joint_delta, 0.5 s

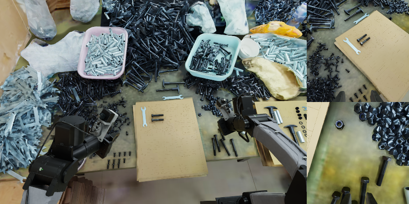R joints 1 87 55 -36 -4 -16, 332 -285 83, 35 9 -93, 31 -95 2, 21. L joints -18 60 65 -49 18 16, 268 175 268, 55 -49 -68, -66 -75 0, 34. Camera 46 48 870, 48 -3 -88, -8 -100 -1

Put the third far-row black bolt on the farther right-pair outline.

R481512457549520537499 L500500500500500500501
